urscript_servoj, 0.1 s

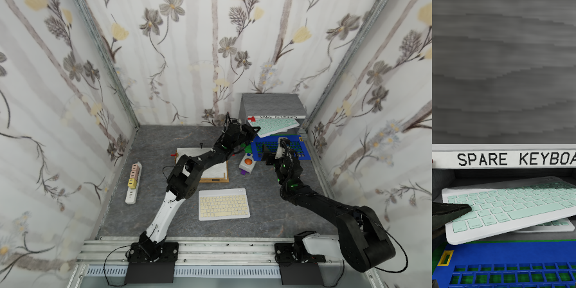R joints 18 76 32 40 17 2, 401 -223 233, 100 2 -10, 2 -100 0, 94. L joints -39 137 109 30 17 -90, 513 -164 232, 57 -82 -2, 0 -2 100, 7. Camera -107 61 878, 63 -1 -78, 0 -100 2
servoj([0.3219, 1.3249, 0.5499, 0.6924, 0.2994, 0.0279]) # right
rq_move(3) # right
servoj([-0.6785, 2.3965, 1.9013, 0.5173, 0.2937, -1.5760]) # left
rq_move(235) # left

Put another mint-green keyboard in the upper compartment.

servoj([0.3210, 1.3288, 0.5446, 0.6968, 0.3020, 0.0269]) # right
rq_move(1) # right
servoj([-0.6687, 2.4035, 1.9108, 0.5166, 0.2998, -1.5783]) # left
rq_move(255) # left
